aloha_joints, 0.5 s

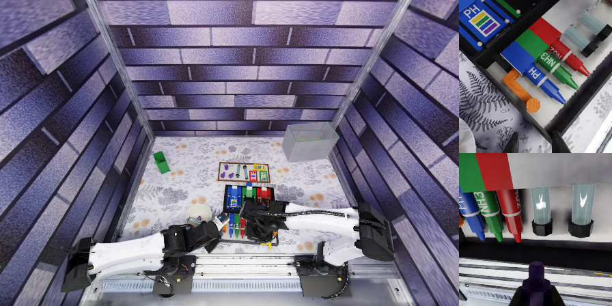R joints 69 85 56 -49 -7 79, 85 -26 81, -4 24 -97, -17 -96 -23, 21. L joints -72 41 20 -32 -13 -17, 106 113 72, 42 -49 -77, -77 -64 -1, 30. Camera -143 68 886, 65 0 -76, 0 -100 0
[-1.255, 0.718, 0.345, -0.563, -0.231, -0.302, 0.31, 1.210, 1.477, 0.971, -0.849, -0.129, 1.382, 0.22]

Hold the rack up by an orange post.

[-1.287, 0.726, 0.330, -0.486, -0.314, -0.385, 0.32, 1.210, 1.477, 0.971, -0.849, -0.129, 1.382, 0.10]
